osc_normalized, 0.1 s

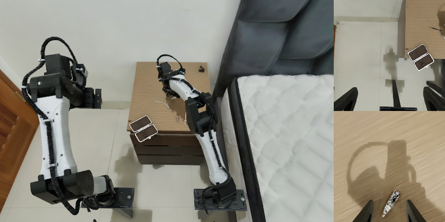R 541 -55 524, 46 -20 -86, -45 -89 -3, 45. L 270 280 792, 47 2 -88, 3 -100 0, 94. Camera -157 -20 1374, 56 1 -83, 2 -100 0

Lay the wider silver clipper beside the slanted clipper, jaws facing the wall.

[0.003, -0.001, -0.001, 0.000, 0.000, 0.000, 0.02, 0.000, 0.000, 0.000, 0.000, 0.000, 0.000, -1.00]
